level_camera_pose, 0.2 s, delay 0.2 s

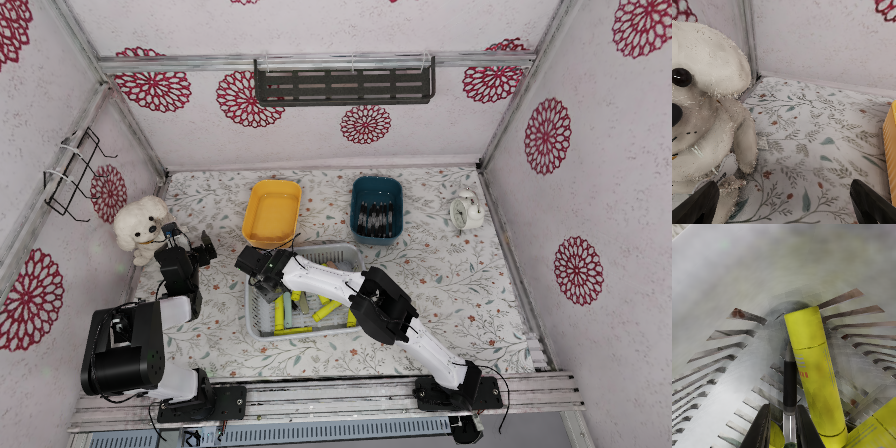R -163 914 400, -17 94 29, 74 -7 67, 18. L -402 821 493, -31 30 90, 94 -1 33, 92. Camera 951, 1 83 55, 100 -1 0
R459728350483594529574493567018 L399705373469530590594499533092

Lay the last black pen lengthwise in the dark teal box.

R459733351483594529574492567017
